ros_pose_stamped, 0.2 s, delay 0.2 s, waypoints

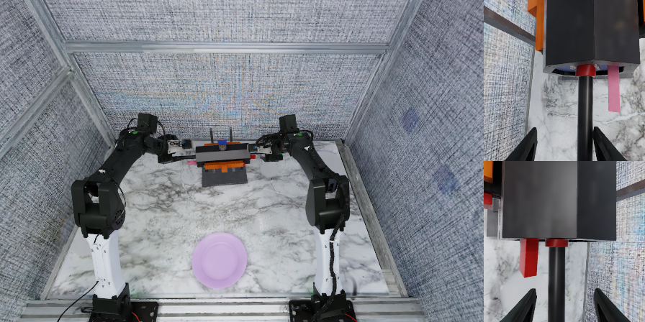R 557 -144 148, 49 52 -70, 79 8 60, 59. L 535 187 161, 47 -47 -75, -87 -9 -48, 54. Camera -126 -51 887, 65 -1 -76, -1 -100 1
right_pose: {position: {x: 0.5572, y: -0.1438, z: 0.1483}, orientation: {x: 0.562, y: 0.732, z: 0.382, w: 0.039}}
right_gripper: {position: 0.0589}
left_pose: {position: {x: 0.5351, y: 0.1868, z: 0.1613}, orientation: {x: -0.650, y: 0.673, z: -0.352, w: 0.006}}
left_gripper: {position: 0.0542}

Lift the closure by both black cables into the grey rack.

right_pose: {position: {x: 0.5525, y: -0.1513, z: 0.1432}, orientation: {x: 0.576, y: 0.732, z: 0.361, w: 0.041}}
right_gripper: {position: 0.0588}
left_pose: {position: {x: 0.5221, y: 0.1961, z: 0.1432}, orientation: {x: -0.669, y: 0.676, z: -0.310, w: 0.003}}
left_gripper: {position: 0.0546}
